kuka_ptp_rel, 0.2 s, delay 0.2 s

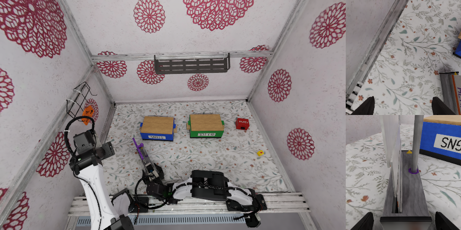R joints 84 135 72 37 52 23, 183 211 31, 84 48 -26, 50 -87 -1, 72. L joints 31 54 62 -63 3 4, 206 415 228, 53 24 -81, 42 -91 1, 70. Camera -115 52 888, 64 1 -77, -2 -100 -3

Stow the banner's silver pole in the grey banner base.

R: PTP_REL {A1 0.09, A2 -5.38, A3 -0.23, A4 -5.26, A5 0.31, A6 0.25}
R: GRIP(71.9)
L: PTP_REL {A1 1.28, A2 0.70, A3 -0.62, A4 -1.27, A5 8.79, A6 11.00}
L: GRIP(58.7)
